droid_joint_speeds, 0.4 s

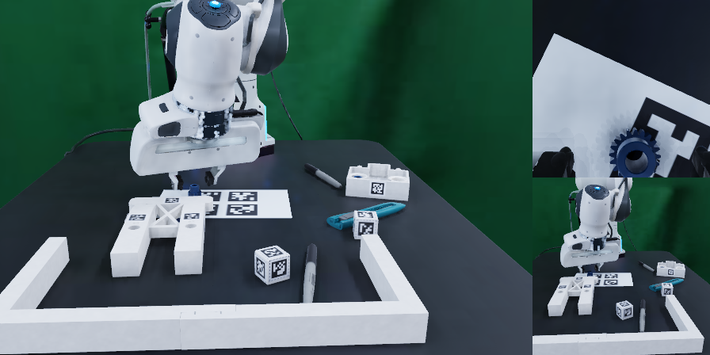R joints 9 17 -18 -160 -16 155 30, 278 -66 32, -37 -14 -92, -35 94 0, 43. Camera 1059 -27 279, -95 9 -30, 10 100 1

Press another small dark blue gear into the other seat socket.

[0.00, 0.01, 0.00, 0.00, 0.00, 0.01, 0.00, 0.47]
